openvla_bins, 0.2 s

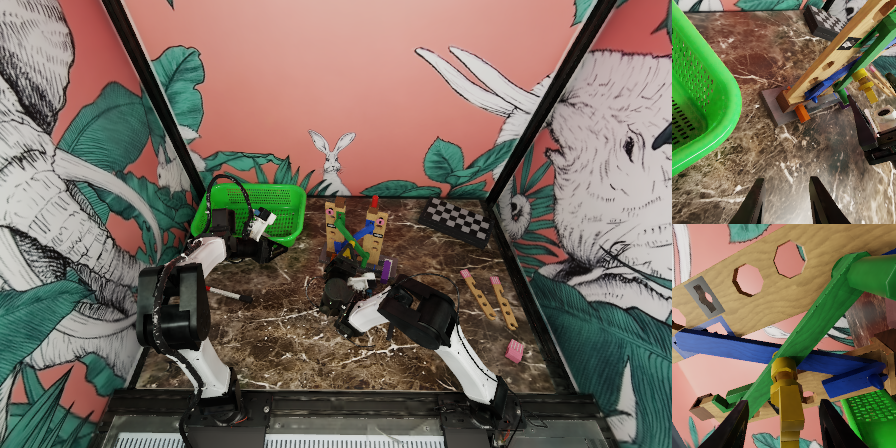R 27 80 895, 24 -77 59, -39 48 79, 50. L -165 72 899, 75 6 65, 63 20 -75, 32. Camera 879, 1 -64 -77

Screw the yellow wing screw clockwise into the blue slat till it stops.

128 128 128 128 128 127 139 128 128 128 128 128 128 88
